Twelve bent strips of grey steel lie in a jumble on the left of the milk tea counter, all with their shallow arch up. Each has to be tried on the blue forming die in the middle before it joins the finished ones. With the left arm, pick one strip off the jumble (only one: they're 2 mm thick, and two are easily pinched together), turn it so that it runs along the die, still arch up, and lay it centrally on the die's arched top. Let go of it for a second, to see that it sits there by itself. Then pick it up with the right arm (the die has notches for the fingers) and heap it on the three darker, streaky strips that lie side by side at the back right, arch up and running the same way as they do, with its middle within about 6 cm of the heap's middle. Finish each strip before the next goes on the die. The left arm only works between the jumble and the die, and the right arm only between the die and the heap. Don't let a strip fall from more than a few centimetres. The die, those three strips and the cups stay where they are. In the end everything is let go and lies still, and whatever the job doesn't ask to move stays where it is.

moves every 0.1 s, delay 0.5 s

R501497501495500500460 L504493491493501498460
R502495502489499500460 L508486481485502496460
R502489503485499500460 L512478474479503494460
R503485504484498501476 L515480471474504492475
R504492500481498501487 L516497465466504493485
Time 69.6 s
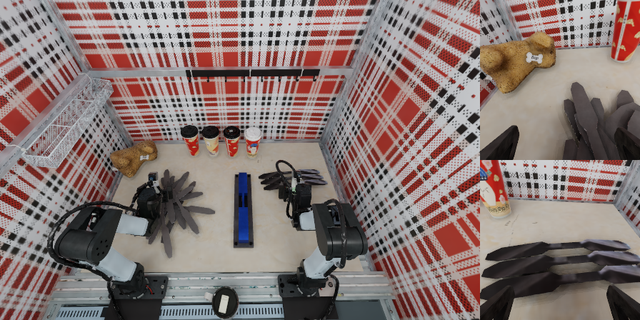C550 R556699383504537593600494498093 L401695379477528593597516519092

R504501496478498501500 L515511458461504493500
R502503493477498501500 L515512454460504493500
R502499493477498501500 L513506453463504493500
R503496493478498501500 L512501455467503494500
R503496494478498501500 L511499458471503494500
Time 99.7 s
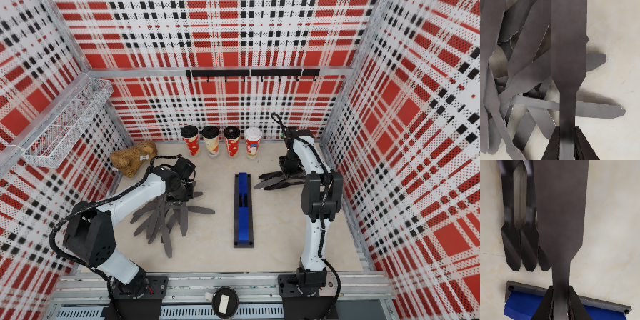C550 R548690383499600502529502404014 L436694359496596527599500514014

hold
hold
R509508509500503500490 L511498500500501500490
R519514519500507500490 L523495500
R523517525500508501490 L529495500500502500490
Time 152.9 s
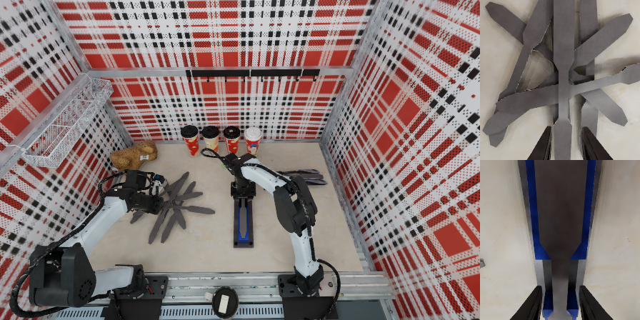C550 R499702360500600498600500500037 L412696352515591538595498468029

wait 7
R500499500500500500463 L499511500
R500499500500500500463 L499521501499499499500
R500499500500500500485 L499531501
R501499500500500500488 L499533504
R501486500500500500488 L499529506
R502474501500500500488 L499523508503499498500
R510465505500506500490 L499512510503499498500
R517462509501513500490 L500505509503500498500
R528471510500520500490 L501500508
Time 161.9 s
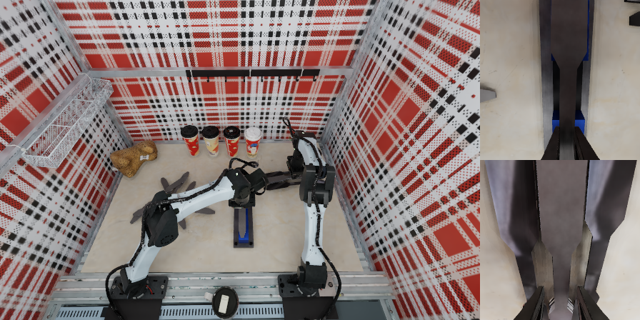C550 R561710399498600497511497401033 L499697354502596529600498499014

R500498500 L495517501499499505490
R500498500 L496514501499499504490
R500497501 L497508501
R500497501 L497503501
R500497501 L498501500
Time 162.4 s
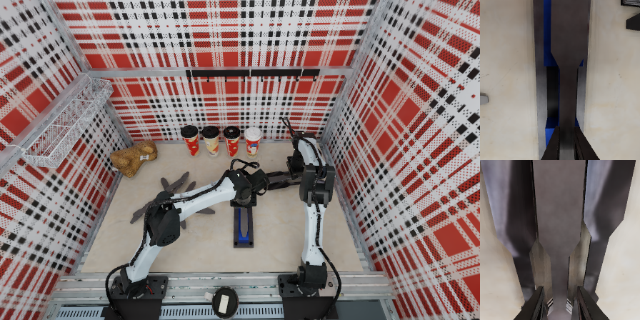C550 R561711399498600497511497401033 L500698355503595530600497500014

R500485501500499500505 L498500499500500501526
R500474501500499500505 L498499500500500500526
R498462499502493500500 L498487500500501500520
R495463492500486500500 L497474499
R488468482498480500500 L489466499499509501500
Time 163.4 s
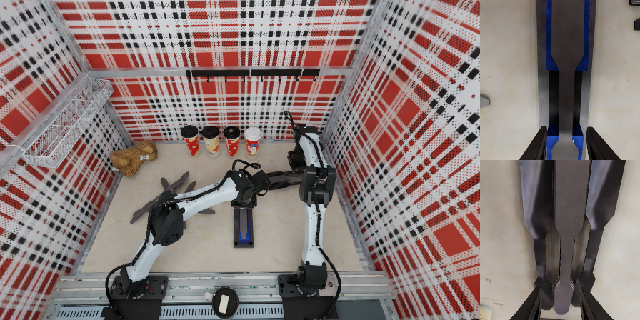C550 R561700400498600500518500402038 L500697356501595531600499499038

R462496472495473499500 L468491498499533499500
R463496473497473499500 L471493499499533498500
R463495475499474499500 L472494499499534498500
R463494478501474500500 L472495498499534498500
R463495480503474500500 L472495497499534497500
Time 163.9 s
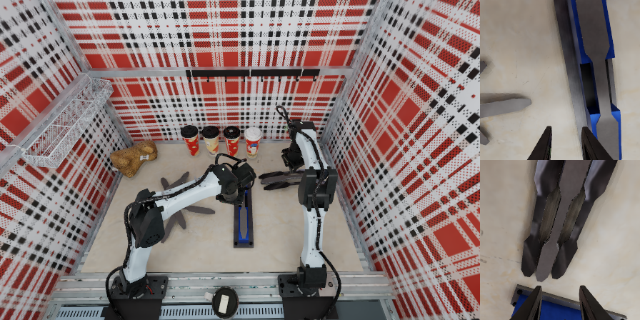C550 R550689392498600500546501411038 L483691356501596529596507473029

R463496481503474500500 L472495497500534497500
R463496481503474500500 L472496497500535497500
R462496482503474500500 L472496497500535497500
R463496481503474500500 L473497496500535497500
R463497481502474500500 L473498495500535497500
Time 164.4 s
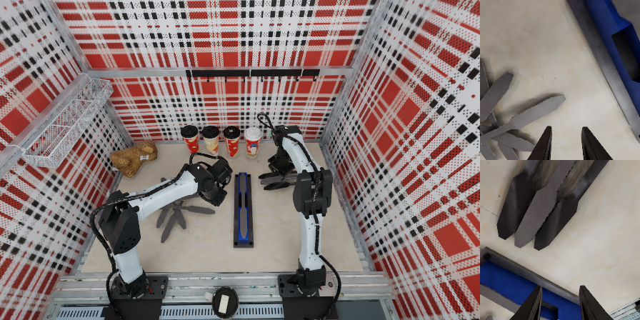C550 R536689380499600495571497429038 L467691356507597525582509443029

R464497480502474500500 L473499494500536497500
R464497480502474500500 L473500494500536496500
R464500479502474500500 L474501494500535496500
R464501480503474500500 L476501493500534496500
R465509482502475500500 L479501492500532496500
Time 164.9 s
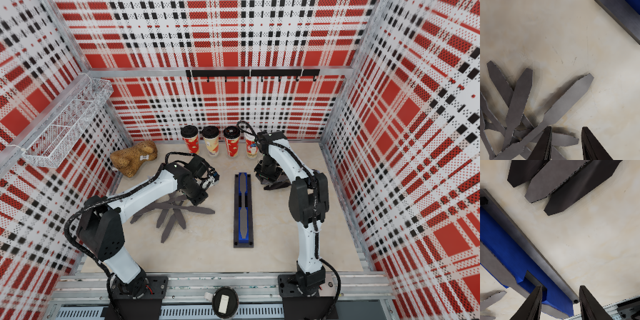C550 R521688371500600496589498454038 L451692357511597520558510419029

R468514486502477500500 L482501490499530496500
R477513492502483500500 L490500490499524495500
R483515497503488500500 L493499489499521495500
R487517500503492500500 L495500489499519495500
R490516501502494500500 L497500489498516495500
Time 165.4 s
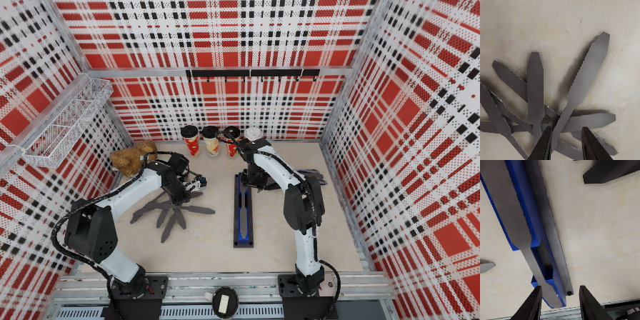C550 R507688362500600496599499484038 L436694359515598515528510405029

R491514503502495500500 L498500489498513494500
R492513504502496500500 L500500489498512494500
R493515503501496499500 L500500490497510494500
R494516502501496499500 L500500490497510494500
R494517502500496499500 L501500490497509494500
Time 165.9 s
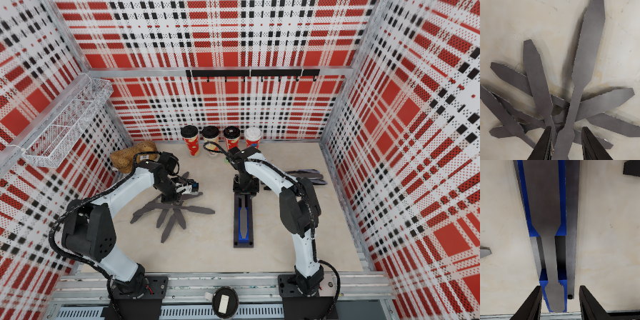C550 R501694359500600497600500497038 L429696359515598512508511401029

R495518501500497498500 L502500490497509494500
R494518502500497498500 L502501490497508494500
R495516501499497498500 L504501490497507494500
R496514500499497498500 L505501491497505494500
R496513499499497498500 L507501490497504493500
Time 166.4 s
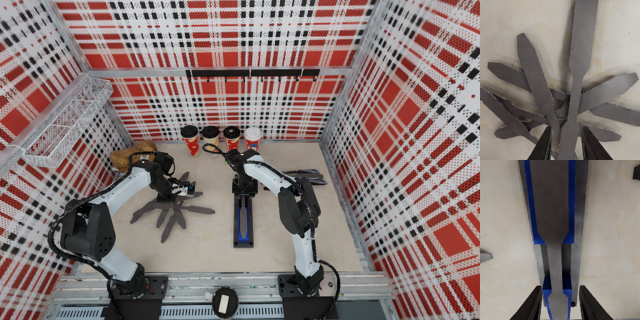C550 R500697360499600499600501497038 L426696359516598511499511401029

R497513499499497497500 L507501490497503493500
R497512499499497497500 L507501490496503493500
R497511499499497497500 L508500491497503493500
R497510499499497498500 L507499492497502494500
R498507499 L506499493498502496500
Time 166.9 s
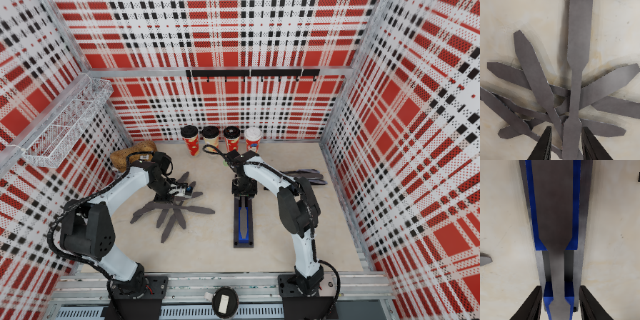C550 R500698361498600500600502498038 L425696359516598510494512401029

R500503500 L504498496
L502498498
L501498499
hold
hold
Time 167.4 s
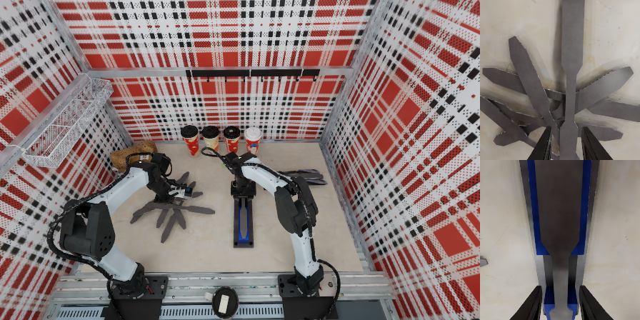C550 R499701360500600499600500500038 L426697357521598507492509401029

hold
hold
hold
hold
R500500500499500500462 L499511501
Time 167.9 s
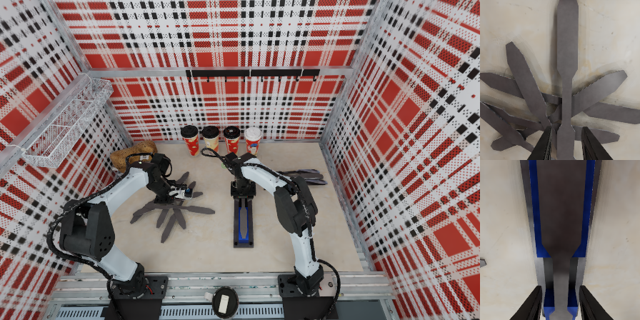C550 R499701360500600499600500501038 L427696356522597506492508401029

R500500500499500500462 L498521502500499500500
R500500500499500500485 L498531503
R500500500499500500487 L498534508502499499500
R501487500499500500487 L499533511503499499500
R501475501499500500487 L500530512503500499500
R510467504500507500490 L501520512503500499500
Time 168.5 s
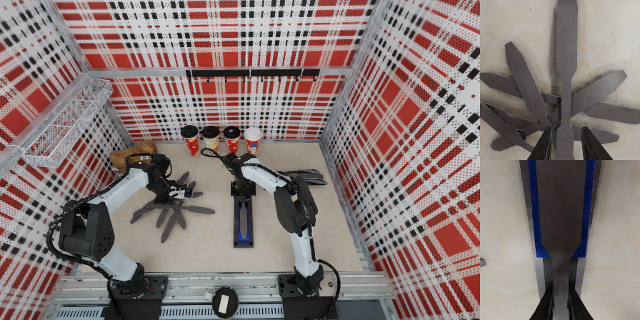C550 R499701360500600499600500501014 L427699355522597505492507401029

R519463507500514501490 L501512511
R529471508500521500490 L501507509
R537476511500527500490 L500506506
R539481512501529501490 L500507504
R537483513502530501490 L499507503
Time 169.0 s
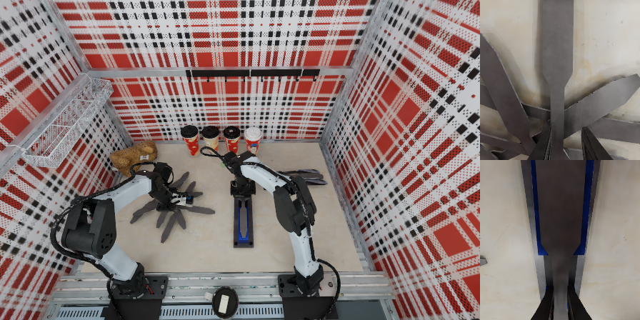C550 R498698361501600499600499501014 L426709355522597506492508401029

R536484513503530502490 L500506502
R535484513504530501490 L500504501
R535485512504530501490 L500501501
R535486512504530501490
R536487513504530501490 L500500500500500499472
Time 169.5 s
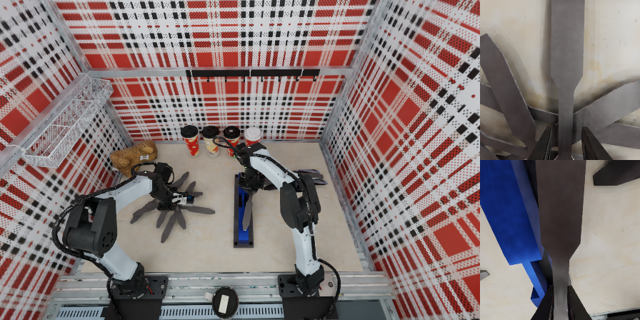C550 R511695366502600495596497473014 L426710357522597508492510401029

R536488513504530501490 L500500500500500500472
R535488514504530501490 L500500500500500500488
R534489515504530501490 L500500500500500500488
R530490515504527501490 L501488500500500500488
R527491515504525501490 L501476500
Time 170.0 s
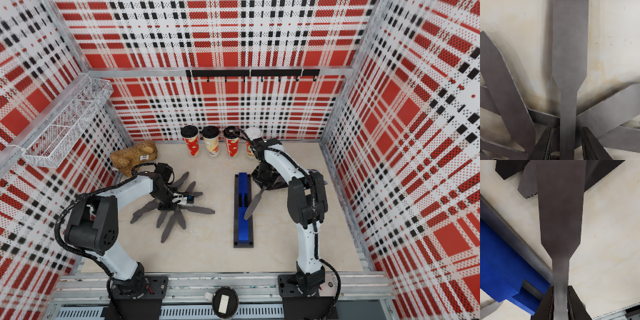C550 R525695372501600495581496441014 L426711357523597508492510401014

R522493513503521500490 L504468500498492498490
R519495512502519500490 L507462503498485497490
R516494510502516500490 L511464502498479496490
R515493508502515500490 L513468500498477495490
R513492506502513500490 L514473500498478495490
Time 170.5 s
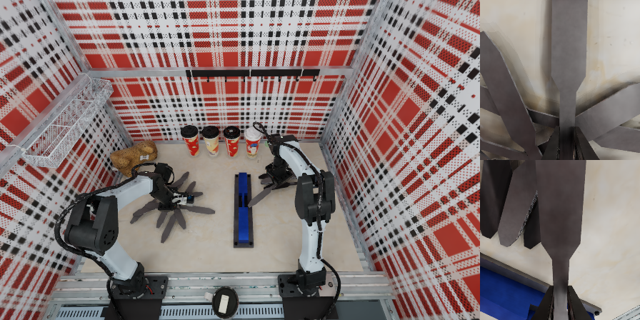C550 R538694377500600497556497418014 L426710356522597506492508401014

R512492505502511500490 L515476501499480496490
R511493504501510500490 L515478503500482496490
R512493504501510500490 L514479504501484496490
R512493504501510500490 L513479505502485496490
R512493504501510500490 L513479506502486496490
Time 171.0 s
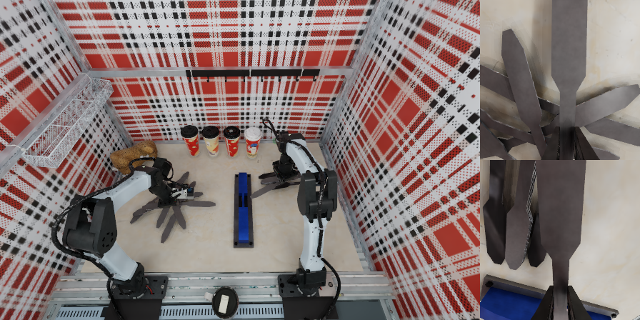C550 R544695381500600497541497409014 L428703357524597506512503401014

R509492502501508500490 L514478507503486497490
R506492501501506500490 L515478507503487496490
R504492500501504500490 L511480506503490497490
R503492500501504500490 L508481506504493498490
R503492500501503500490 L506481507505496498490
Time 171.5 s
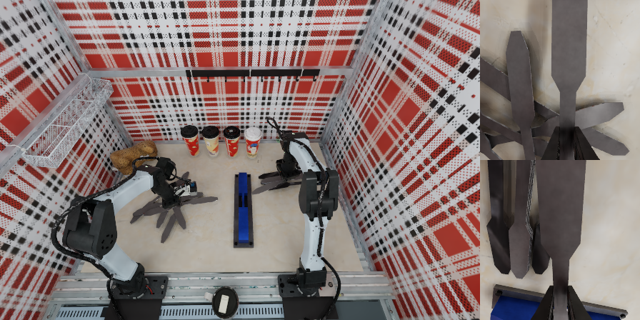C550 R547695382500600498534498406014 L431702356524597506529498404014

R503493500 L506481507505497498490
R502495500 L505481507505498498490
R502496500 L505481507506499498490
R500497500 L505484505505499499490
R500497500 L503491503503500499490
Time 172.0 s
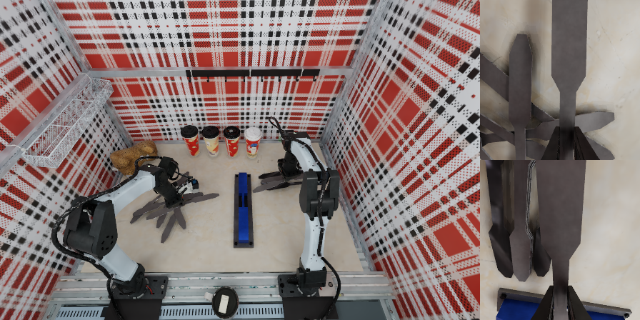C550 R548694383500600498529498404014 L433701356525597506540495408014

R500498500 L501498501
R500498500
R500498500 L499502500
R500498500 L499502500
R500498500 L499502500
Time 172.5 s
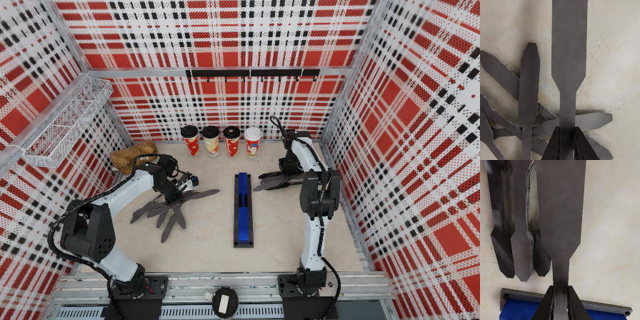C550 R549694383500600498528498404014 L435696358527596511541499409014

R500498500
R500498500
R500498500
R500498500
R500498500
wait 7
R509504508500503500490 L510498500499494500490
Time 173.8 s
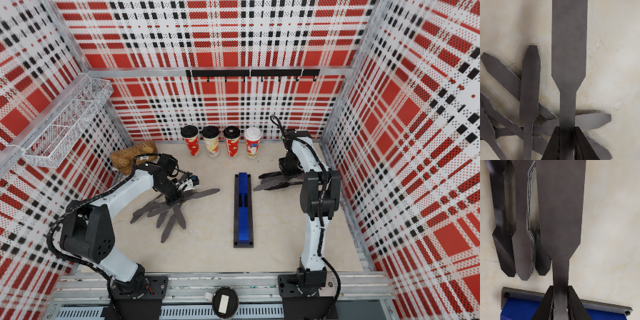C550 R549693383500600498528498404014 L435696358527596511541499409014

R518507517500506501490 L520494500500488500490
R526511525501509501490 L529490501500482500490
R528518530499510501490 L532487505501478501490
R524531527497510502490 L531484510503475501490
R519537525496510502490 L530485512503473501490
R512541520496508502490 L530488511503472501490
R507541520498506502490 L530489511503471501490
R502538517499504502490 L531490511503471501490
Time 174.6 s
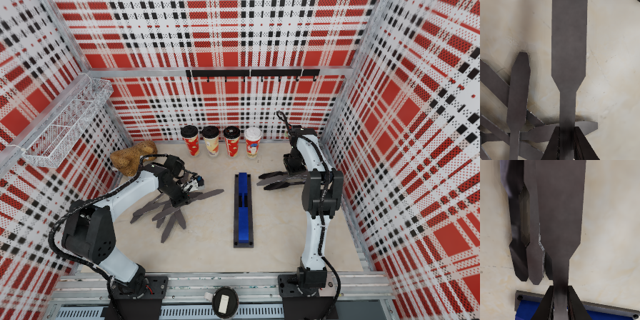C550 R556692389500600503521503402014 L443695355526596511549496413014

R500535516 L531490511504471501490
R499526512 L530491510504471501490
R499521508 L529492509504471502490
R499517505 L529493509504471502490
R499517504 L529494509504471502490
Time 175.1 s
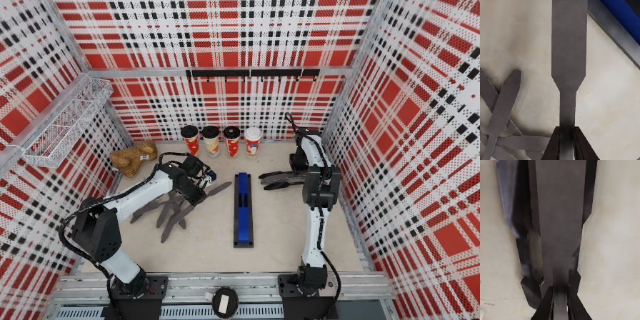C550 R562703396499600500512500401014 L458692356521596517570497429014

R499517503 L528494509504471502490
R499517502497501501490 L527494508504471502490
R499514502 L527494508504471502490
R500508502 L526495507504472502490
R500500503 L525499507504472503490
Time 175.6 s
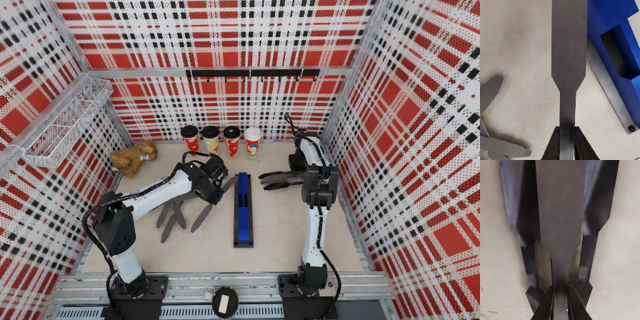C550 R562705399499600502511502401014 L473691356516596521587497451014

L524503507504472503490
R500499500500500500521 L522513508504476504490
R500498499500500500521 L520522510504481504490
R500498499500500500517 L511520510505486504490
L505517510505491504490
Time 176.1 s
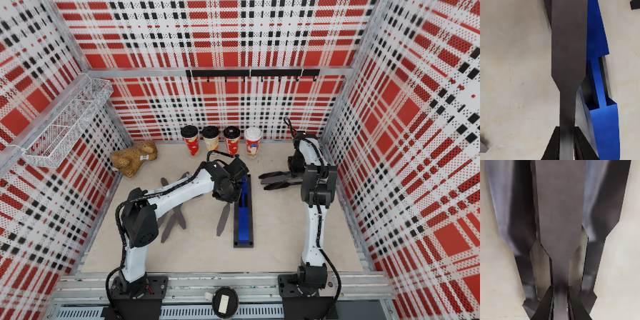C550 R562709399498600500511500401014 L489690357509597524597496478014

L502512511506494503490
R500498499 L501508511506496502490
R501498499 L500508510505497502490
L499506508504497503490
L497505507504498503490
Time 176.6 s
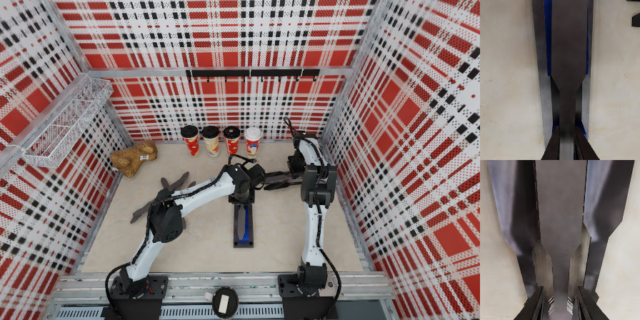C550 R562710399498600500510500401033 L499699358503597525600498497014

L497505506503498503490
L497504505503498503490
R499488499500499500505 L496504505503498503490
R499478499500499500505 L496503505503498503490
R498468498500494500500 L497502503502499502490
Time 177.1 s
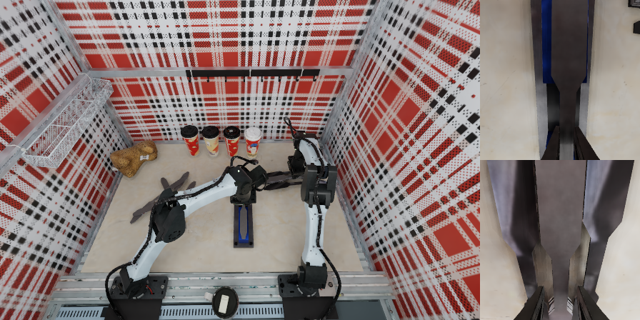C550 R562710399498600500510500401033 L500700359503596527600497499014

R496465494499489500500 L498500502
R490469486497483499500 L498499501501499501526
R484473481495479499500 L499498501501500501526
R477478476495477499500 L498485500501500501520
R471475477498475499500 L498472500
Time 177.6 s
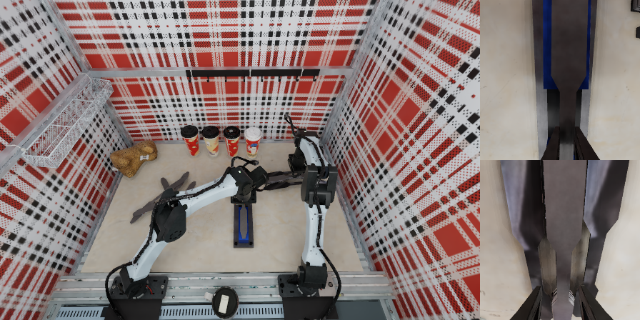C550 R562703401498600503511503401037 L499702360501596528600499500014

R465477475499474499500 L488465500500506500500
R464480475499475499500 L476466499499512501500
R464486475499475499500 L461476496498517503490
R465492475499475499500 L454474499499520501490
R472495480500479499500 L464475501500518497495
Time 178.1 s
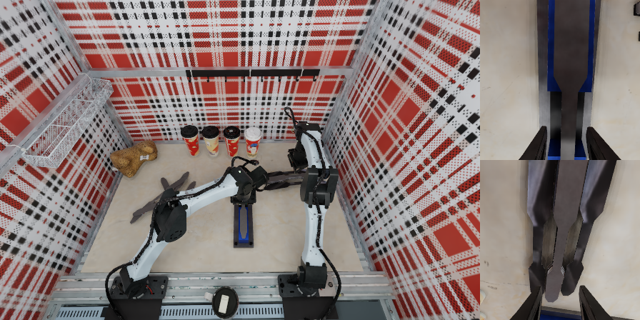C550 R558694397498600500530501405037 L499698361500595530600499501038

R472494483502479500500 L470479503501520495500
R470493485504478500500 L472486502501522494500
R473494486504481500500 L475491500501521495500
R470493486504479500500 L473490503501521495500
R469494485504478500500 L473489504502523494500
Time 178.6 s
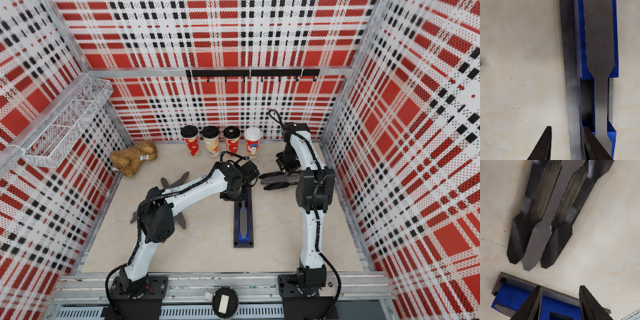C550 R545690387498600495556497417037 L485692360498596527599506488029

R473495486504481500500 L477490502502521494500
R471495484503480500500 L473490502502522494500
R470494484504479500500 L473490502503523494500
R474495486503481500500 L476491501502521495500
R472495484503480500500 L474491502502522495500
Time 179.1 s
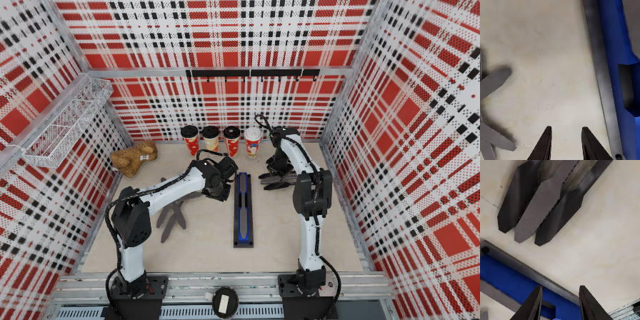C550 R534689380499600496573498432037 L471692360504597525595505468029

R470495483503479500500 L473492502503524494500
R474496484503481500500 L475494500502522495500
R471496483503479500500 L473493500503522495500
R471497483503479500500 L473493500503524494500
R475497485503481500500 L477494498502522494500
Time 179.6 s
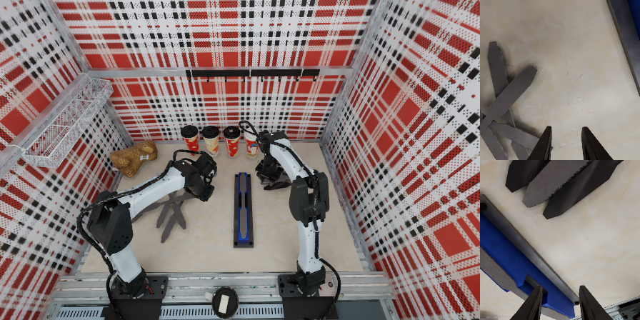C550 R524688374499600496586498449037 L457692361507597524588505453029

R474500484503481500500 L474495499503523494500
R474503485503480500500 L474496499503525495500
R473505485503480500500 L470497497503526495500
R474510488503481500500 L467497498503526495500
R479513492503484500500 L470498496502526495500
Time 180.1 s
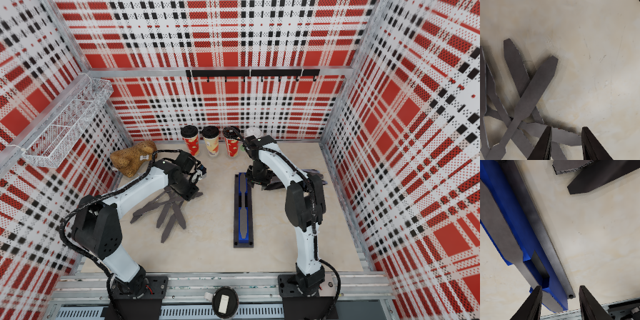C550 R512688366500600496596499473037 L440693363512597520577503436029

R486512496503489500500 L481497495502523494500
R490514499503492500500 L486498494502521494500
R492515501503495500500 L490500494501520494500
R493515500503496500500 L493500494501516494500
R493514501503496500500 L494502494500514494500
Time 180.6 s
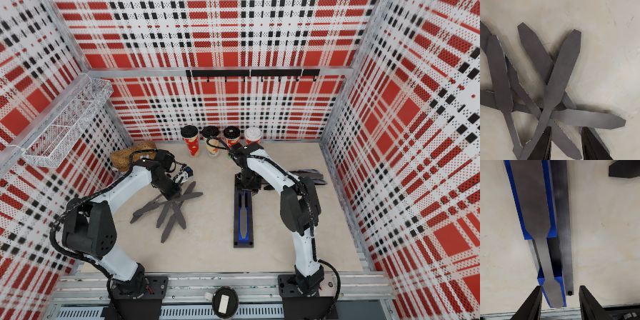C550 R503691360501600495600499493037 L424695364516597517561504421029

R494514502502497500500 L497502495500513494500
R495513502502497500500 L498503495500511494500
R495513502502497499500 L499502495500510494500
R496515500501497499500 L500500496500509494500
R496515500501497499500 L499501496500509494500
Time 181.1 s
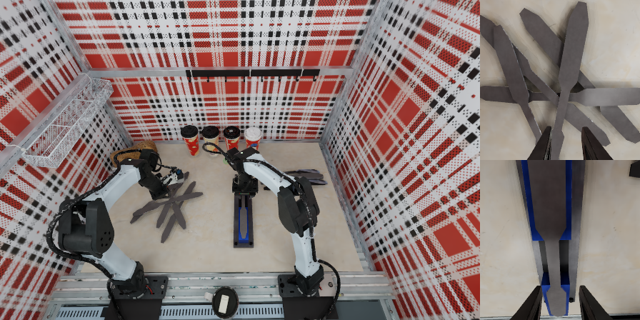C550 R501696360500600497600500497037 L416695364519597516548505412029

R496516500500497499500 L499501496500508494500
R496514500500497499500 L501499497500507494500
R496513500500497498500 L505498497500506494500
R497513498500497498500 L507497497500505494500
R498512498499497498500 L508496498501504493500
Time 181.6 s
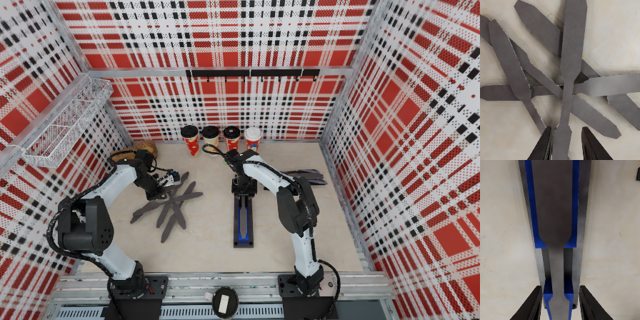C550 R500698360499600498600501498037 L412697364520597513540504409029

R498511498499497498500 L508495499501503493500
R498510498499497498500 L508495499501503493500
R498510498499497498500 L507496499501502495500
R498509498 L505496499501502496500
R499506498 L504497500
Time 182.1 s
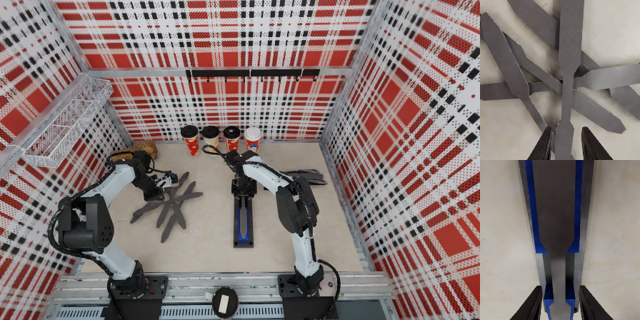C550 R499699361499600499600501498037 L410698363520597512537503407029

R500503499 L502497500
L500498500
L499498500
L499498500
L499498500
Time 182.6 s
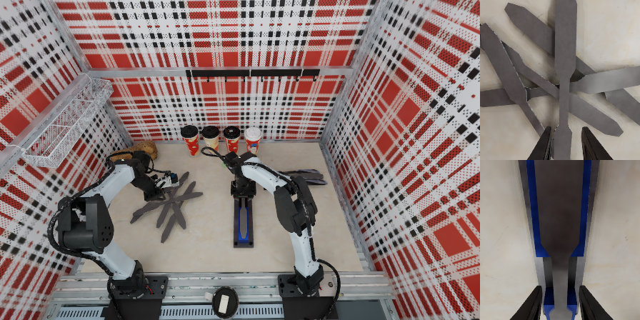C550 R499701360500600498600500500037 L412697363526596511535502406029

hold
hold
hold
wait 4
R500500500500500500463 L499511501
R500500500500500500463 L498522502501500501500
